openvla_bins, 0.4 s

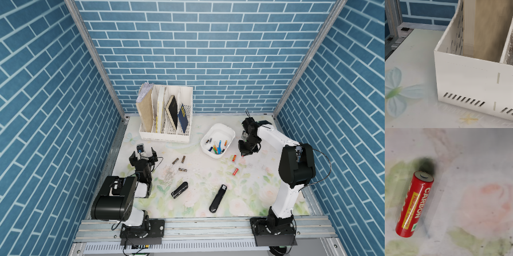R 295 153 926, -11 65 75, 99 14 2, 9. L -273 130 885, -29 -62 73, 96 -20 21, 91. Camera 895, 1 -64 -77

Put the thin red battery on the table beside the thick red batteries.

132 153 156 129 123 119 0 128 128 128 128 128 128 255
